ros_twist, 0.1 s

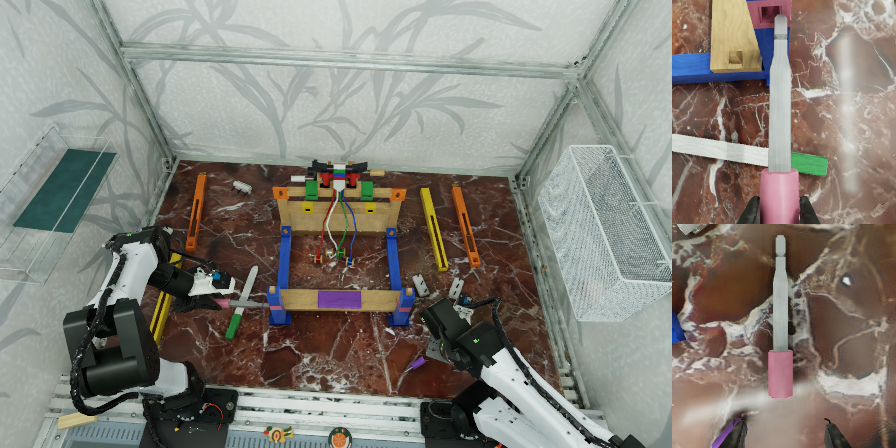R 142 -263 72, 34 -10 -94, -29 -96 0, 43. L 201 268 113, 0 -58 -82, -100 -1 1, 20. Camera -155 -23 967, 57 3 -82, 6 -100 0

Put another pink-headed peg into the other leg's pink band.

right_twist: {linear: {x: 0.000, y: 0.000, z: 0.000}, angular: {x: 0.00, y: 0.00, z: 0.00}}
right_gripper: {position: 0.043}
left_twist: {linear: {x: 0.001, y: -0.023, z: -0.001}, angular: {x: 0.00, y: 0.00, z: 0.00}}
left_gripper: {position: 0.015}
